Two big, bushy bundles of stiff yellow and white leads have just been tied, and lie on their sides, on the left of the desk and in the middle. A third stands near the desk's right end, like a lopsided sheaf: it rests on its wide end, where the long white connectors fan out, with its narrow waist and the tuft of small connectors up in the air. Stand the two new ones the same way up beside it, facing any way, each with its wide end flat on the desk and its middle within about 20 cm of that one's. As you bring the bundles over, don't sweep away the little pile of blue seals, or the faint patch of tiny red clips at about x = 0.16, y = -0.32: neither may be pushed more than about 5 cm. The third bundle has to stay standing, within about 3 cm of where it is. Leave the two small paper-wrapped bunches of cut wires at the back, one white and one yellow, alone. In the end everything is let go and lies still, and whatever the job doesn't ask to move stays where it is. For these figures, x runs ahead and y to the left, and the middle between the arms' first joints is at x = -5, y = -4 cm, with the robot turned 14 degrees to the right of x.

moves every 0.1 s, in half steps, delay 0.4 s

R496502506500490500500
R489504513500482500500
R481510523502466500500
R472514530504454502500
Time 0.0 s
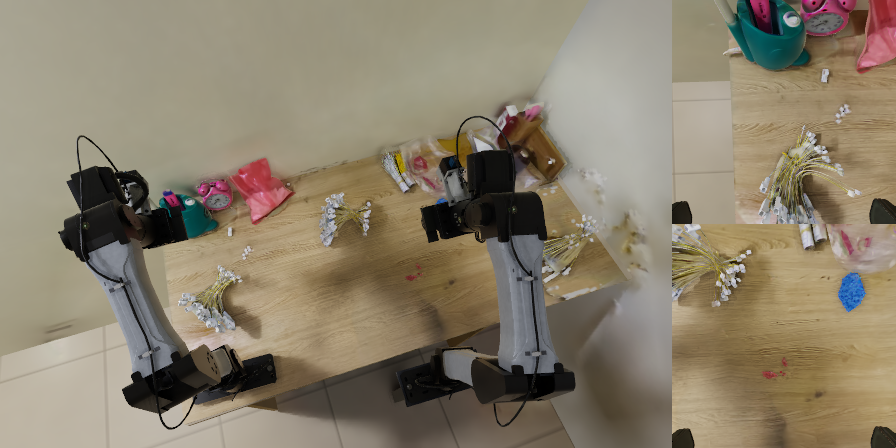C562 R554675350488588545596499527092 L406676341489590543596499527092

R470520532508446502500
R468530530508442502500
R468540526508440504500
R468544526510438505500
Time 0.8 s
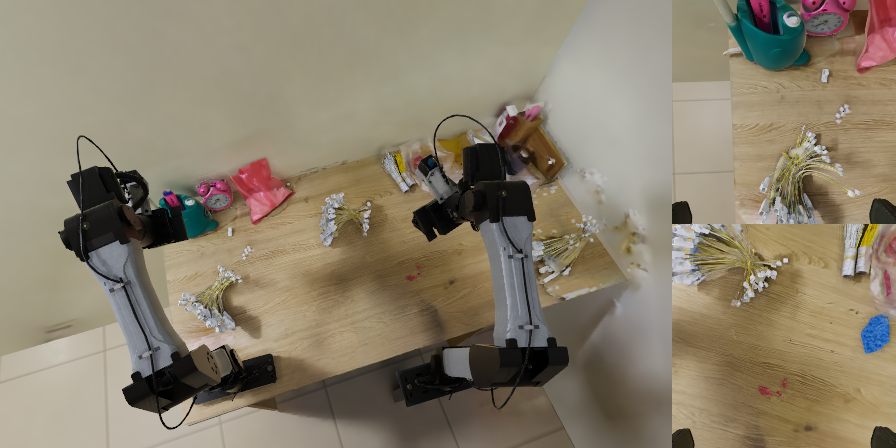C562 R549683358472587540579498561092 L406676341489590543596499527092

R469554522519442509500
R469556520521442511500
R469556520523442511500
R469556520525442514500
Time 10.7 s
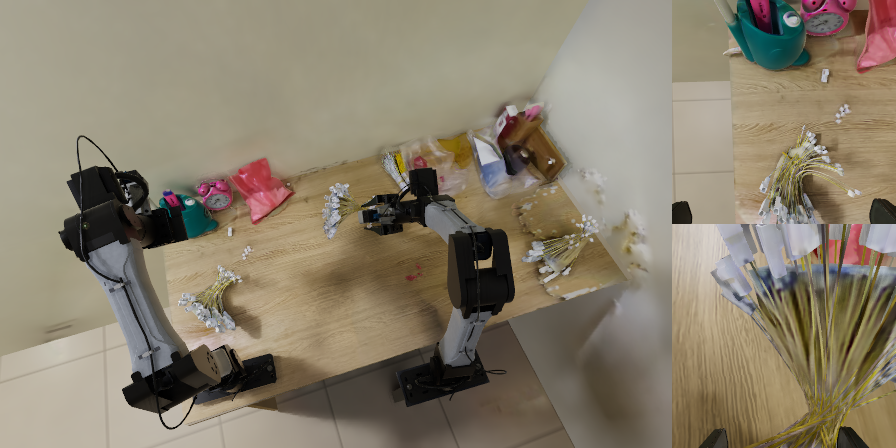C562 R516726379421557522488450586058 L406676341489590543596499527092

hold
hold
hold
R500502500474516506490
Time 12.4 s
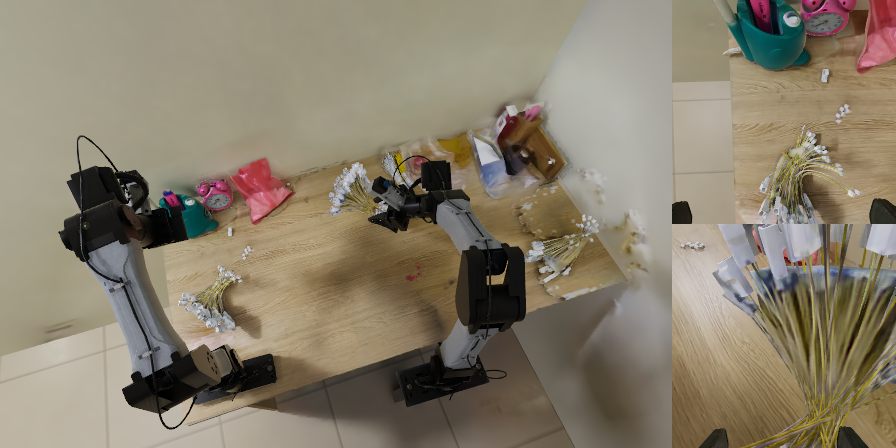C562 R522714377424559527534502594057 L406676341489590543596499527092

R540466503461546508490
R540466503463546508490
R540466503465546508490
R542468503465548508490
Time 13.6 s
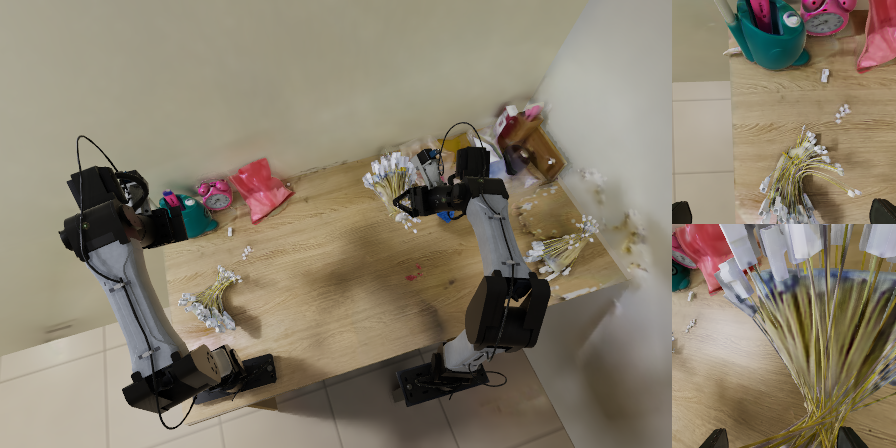C562 R539699375435567536576552540057 L406676341489590543596499527092

R550484503467548510490
R550486503467548510490
R552488505467548510490
R550492507467548510490
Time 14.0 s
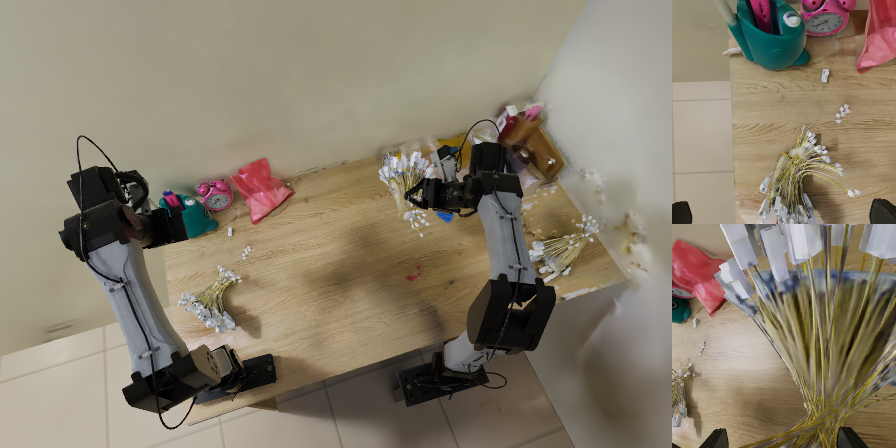C562 R546694375439569539578561513057 L406676341489590543596499527092

R552500507467548510490
R552506509465550510490
R554512509463550512490
R555516511463550512490
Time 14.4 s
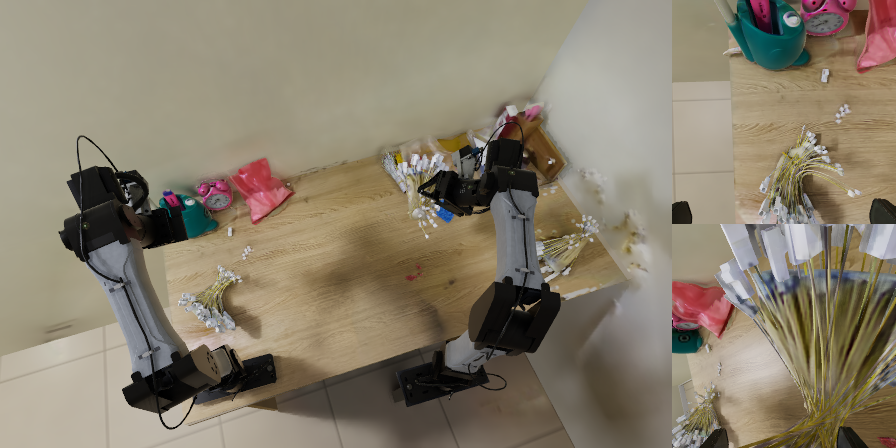C562 R553690374443571542573567486057 L406676341489590543596499527092

R557524514461550512490
R557530516461550514490
R557532516461550514490
R557532514461550514490
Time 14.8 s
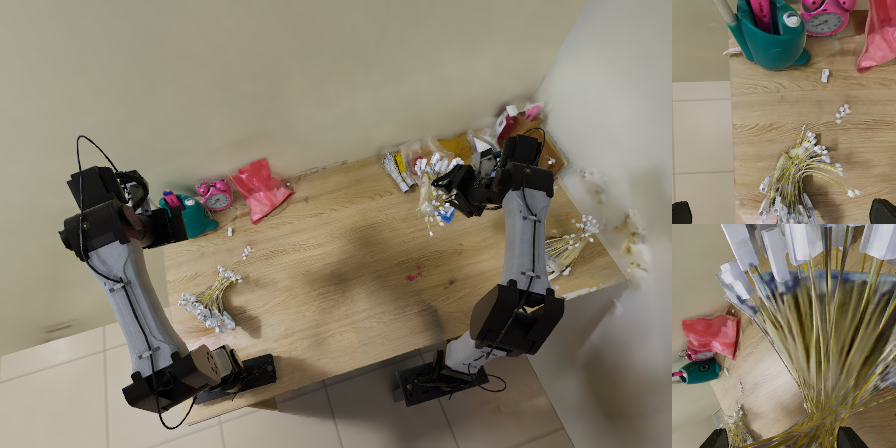C562 R560687374448572546562569462057 L406676341489590543596499527092

R557534516461550514490
R557536516463550514490
R559540516463550514490
R559542516463552514490
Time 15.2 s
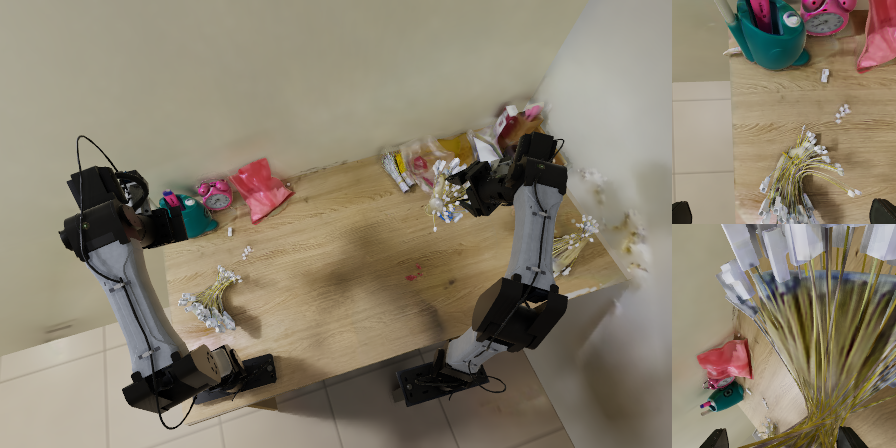C562 R568687376452575546542566437057 L406676341489590543596499527092

R559544516463552514490
R559546516463552516490
R561550516461552516490
R561554518461552516490
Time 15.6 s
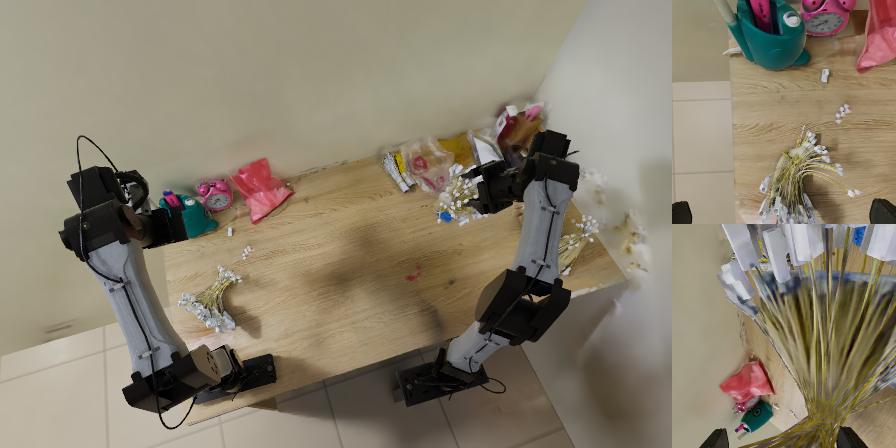C562 R575688377456576547523560424057 L406676341489590543596499527092

R561558518463554516490
R561560518463554516490
R563560518465554514490
R563562520465554514490
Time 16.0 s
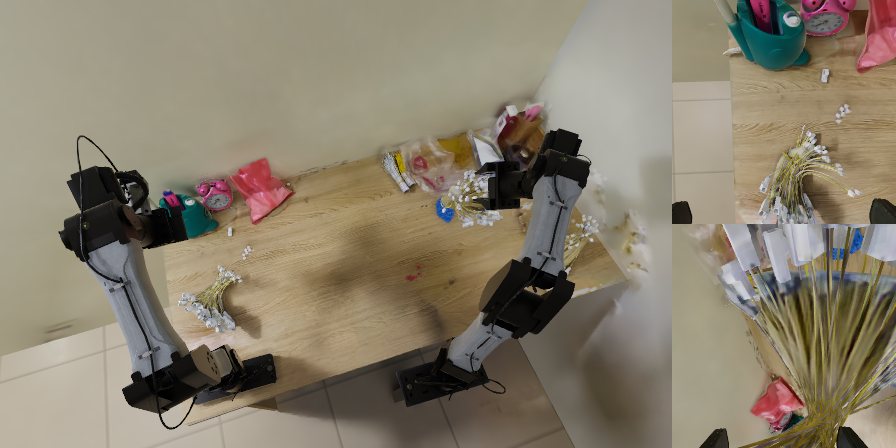C562 R583691380460579547495549413057 L406676341489590543596499527092

R563568520465554514490
R565570522465554516490
R569582524471542510490
R573590525476530506490
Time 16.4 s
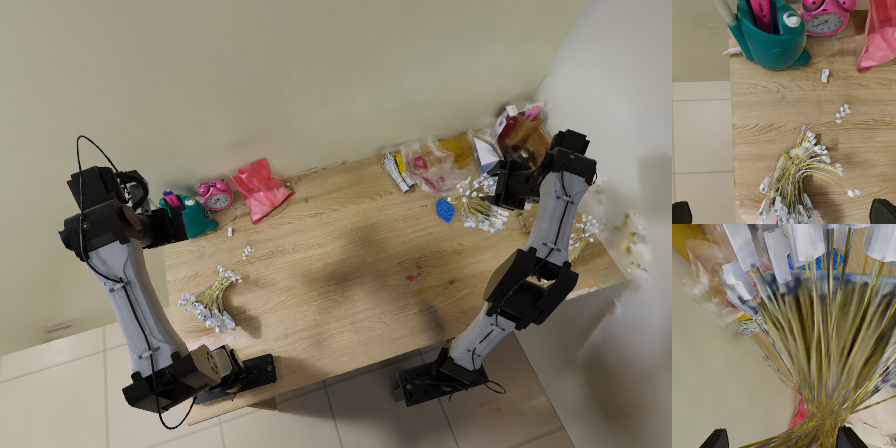C562 R590695382463581546473538412057 L406676341489590543596499527092

R571596522480520503490
R555582515482514499490
R545576513486508497490
R539570510488506497490
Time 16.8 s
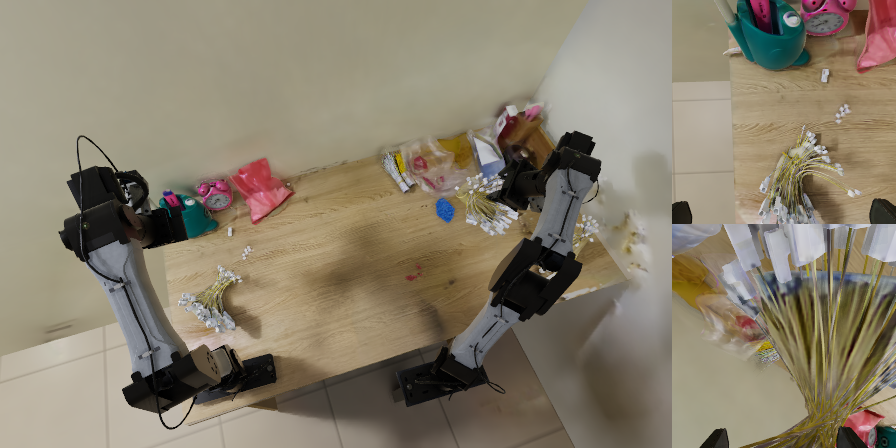C562 R599702386466582546453527416057 L406676341489590543596499527092

R537570510488506497490
R532568506486504499490
R526564504486502497490
R522560503488502497490
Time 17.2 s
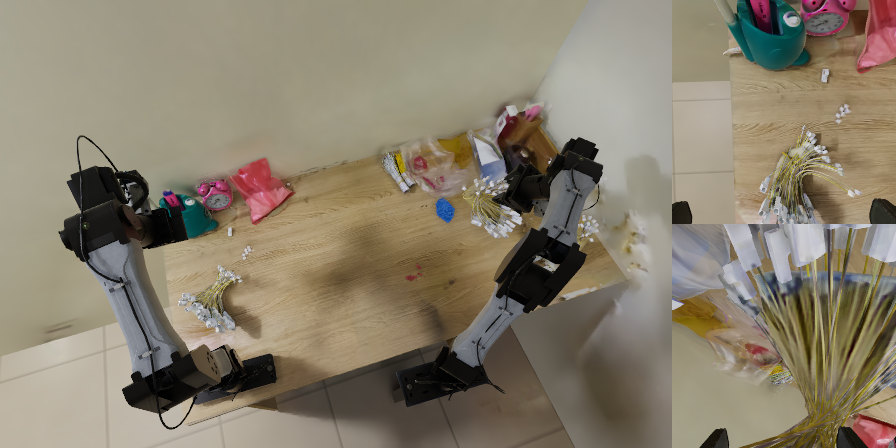C562 R605710389468583546449525418057 L406676341489590543596499527092

R522556501488502497490
R520558499488502497490
R516560497488500497490
R514560497488500497490
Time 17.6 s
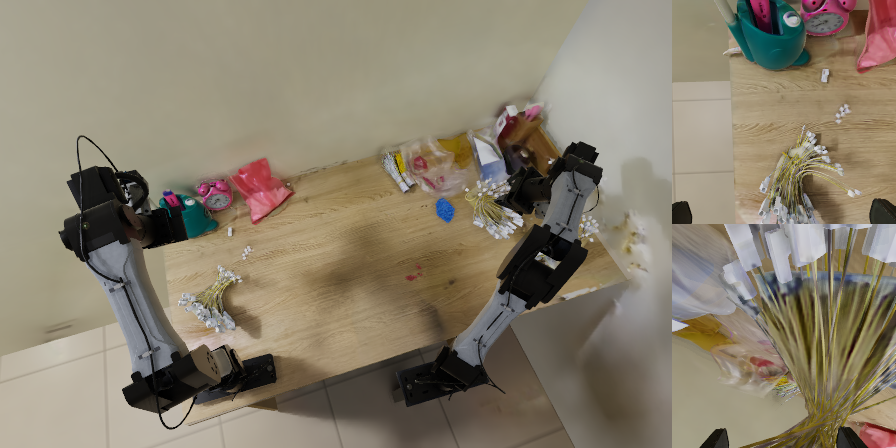C562 R608714390468583545448524418057 L406676341489590543596499527092

R512566493486500499490
R511568491484500501490
R507568486482500501490
R505564486482500501490
